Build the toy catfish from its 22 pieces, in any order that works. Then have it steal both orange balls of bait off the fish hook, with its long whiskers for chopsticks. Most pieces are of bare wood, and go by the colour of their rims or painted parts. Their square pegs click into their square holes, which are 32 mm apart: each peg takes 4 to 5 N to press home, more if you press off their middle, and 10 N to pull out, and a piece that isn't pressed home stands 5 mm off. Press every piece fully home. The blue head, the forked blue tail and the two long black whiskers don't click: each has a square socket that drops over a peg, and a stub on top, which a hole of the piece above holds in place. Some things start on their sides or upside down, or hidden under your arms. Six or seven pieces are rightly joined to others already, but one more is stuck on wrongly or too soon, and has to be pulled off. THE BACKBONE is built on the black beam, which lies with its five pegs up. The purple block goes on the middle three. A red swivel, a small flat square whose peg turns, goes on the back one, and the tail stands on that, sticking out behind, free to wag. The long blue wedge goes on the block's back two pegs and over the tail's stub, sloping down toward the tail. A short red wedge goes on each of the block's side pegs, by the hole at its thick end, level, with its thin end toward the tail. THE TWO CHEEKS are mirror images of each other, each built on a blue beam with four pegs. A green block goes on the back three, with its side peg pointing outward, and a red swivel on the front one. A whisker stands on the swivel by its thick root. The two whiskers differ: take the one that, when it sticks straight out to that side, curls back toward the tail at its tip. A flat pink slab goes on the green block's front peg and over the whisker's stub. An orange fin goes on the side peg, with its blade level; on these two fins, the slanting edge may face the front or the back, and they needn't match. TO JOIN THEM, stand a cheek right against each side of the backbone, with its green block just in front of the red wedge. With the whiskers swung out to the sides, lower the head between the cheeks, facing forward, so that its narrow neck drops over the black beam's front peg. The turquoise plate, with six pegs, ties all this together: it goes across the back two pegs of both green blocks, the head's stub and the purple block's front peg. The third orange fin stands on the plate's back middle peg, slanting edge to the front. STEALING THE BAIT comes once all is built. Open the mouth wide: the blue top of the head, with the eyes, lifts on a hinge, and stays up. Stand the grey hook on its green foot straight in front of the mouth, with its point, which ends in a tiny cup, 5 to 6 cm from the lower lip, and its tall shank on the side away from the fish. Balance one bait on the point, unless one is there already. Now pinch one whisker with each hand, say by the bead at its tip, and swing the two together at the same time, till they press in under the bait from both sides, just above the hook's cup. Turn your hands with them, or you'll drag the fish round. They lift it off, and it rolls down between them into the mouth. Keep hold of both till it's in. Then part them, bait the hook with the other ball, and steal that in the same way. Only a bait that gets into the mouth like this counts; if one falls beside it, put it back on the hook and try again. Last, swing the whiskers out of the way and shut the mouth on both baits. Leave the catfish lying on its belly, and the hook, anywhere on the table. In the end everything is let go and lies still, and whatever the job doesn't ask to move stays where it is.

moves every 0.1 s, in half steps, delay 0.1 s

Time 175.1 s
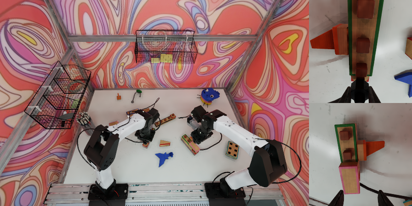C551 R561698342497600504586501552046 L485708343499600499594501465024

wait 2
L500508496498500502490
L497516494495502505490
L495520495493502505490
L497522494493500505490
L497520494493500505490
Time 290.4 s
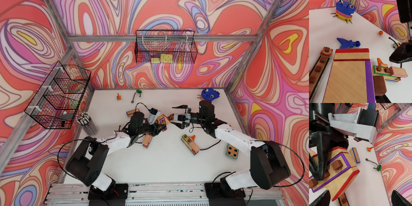C551 R522669368412532535513445582082 L513688364581535547558460429042

R514534537386548509500 L489460648493410444490
R514534537386550509500 L487454645497412436490
R516534536388552509500 L488452634500418432490
R516536534388554507500 L485450627504424429490
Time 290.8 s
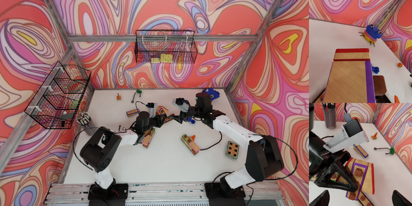C551 R521667375416541535534489593083 L514688383563523574570443458042

R516534532390556507505 L490462604508442445490
R518532532392558507505 L494478583507460459490
R518534530394560506505 L492492549505474475490
R519534528394560506500 L491500525502484486490
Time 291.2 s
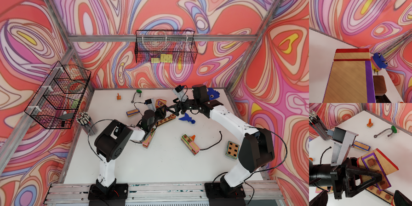C551 R521665383422552535555532577089 L514686395549511586566430472042

R519536528396562504500 L489500513501488490490
R519534526396564504500 L493498511501492492490
R517538524402564501500 L495502509501492494490
R516544520405564499500 L495502509502494496490
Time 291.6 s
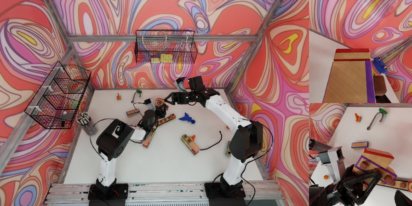C551 R520663391427561532569562539090 L514686396548510587565429473042

R509568509427546496500 L495504509502494496490
R500590498447530492500 L495504509502494496490
R503584488465516490500 L495506509502494496490
R505564487477508491500 L495506509500494498490
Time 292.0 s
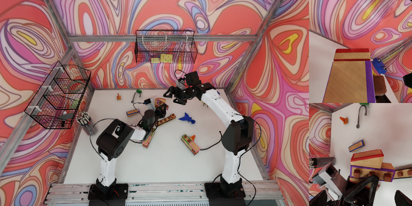C551 R520669395433568529572569507090 L514685396548509587564429472042

R504548485483502492500 L495508509500494498490
R505538487487500493500 L495508509500494498490
R505538487489498491500 L495508509500494498490
R505538487489498491500 L495508509500494498490
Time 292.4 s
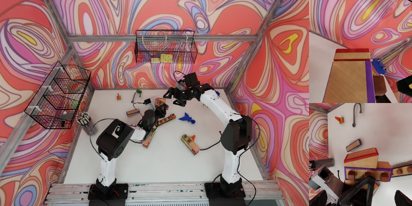C551 R520669395433568529572569505090 L514685396548509587564429472042

R505538487489498491500 L495508509500494498490
R505538487489498491500 L495508509500494498490
R505538487489498491500 L497508508500494498490
R505538487489498491500 L497504506
R505534487489498493500 L498498504
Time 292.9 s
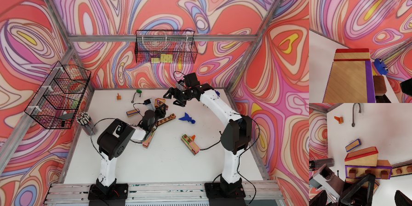C551 R520671395434569528573568504090 L513687397546510588565429474042

R503526490493498495500 L500492504
R503514492 L502492502
R501508494 L502492502
R502504496 L502492502
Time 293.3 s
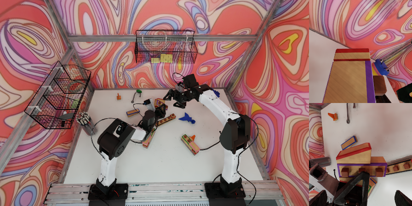C551 R520674394435571526574567501090 L513687397545510589565428475042

R502502496 L502494502
R502502496 L502494502
R502502496 L502494502
R502502496 L502494502
R502502496 L502494502
L502494502
L502494502
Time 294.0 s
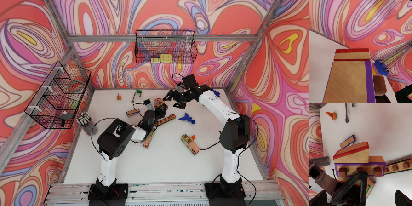C551 R520675393435572525575567501090 L513687397545509589565428475042

R500494500 L502496502
R500494500 L502496502
R500494500 L502496502
R486508504 L502496502
R475518507 L502496502
R473522507500498502500 L502496502
R471528513
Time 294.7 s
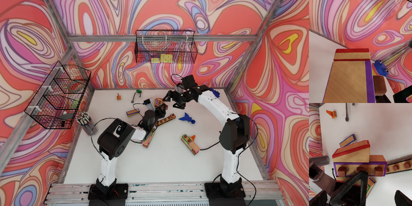C551 R518676393435572524575566503090 L513686397545509589565428474042

R478530519
R480524518
R480516518
R484508516
